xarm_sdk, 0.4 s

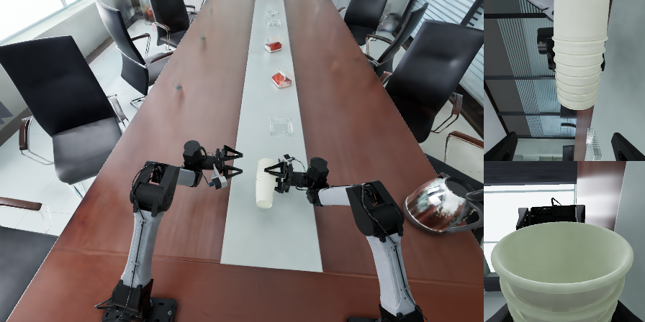R 452 -2 108, 3 100 -1, -3 -1 -100, 70. L 489 105 127, 5 -100 1, 2 -1 -100, 95. Camera -94 65 810, 66 4 -75, 8 -100 2
right.set_servo_cartesian([452.1, -2.4, 107.8, -90.6, 1.4, -1.7])
right.set_gripper_position(630)
left.set_servo_cartesian([489.5, 105.4, 127.2, -89.2, 1.1, -177.2])
left.set_gripper_position(850)

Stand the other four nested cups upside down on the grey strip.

right.set_servo_cartesian([451.1, -1.4, 108.6, -90.8, 1.7, -1.7])
right.set_gripper_position(612)
left.set_servo_cartesian([483.6, 88.0, 113.3, -90.3, -0.3, -179.1])
